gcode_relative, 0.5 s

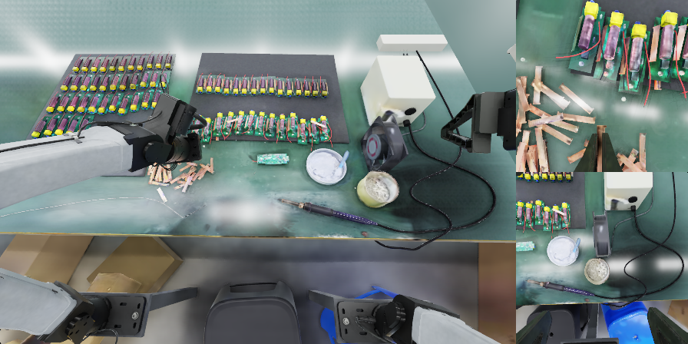R 272 -359 304, 45 0 -89, -2 -100 -1, 92. L 394 160 52, 52 5 -85, 13 -99 2, 6. Camera 81 -45 566, 43 2 -90, 2 -100 -1

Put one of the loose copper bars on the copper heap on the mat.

T2 G91 G1 X-1.5 Y0.6 Z-12.9 A0.0 B0.0 C0.0 S3.1
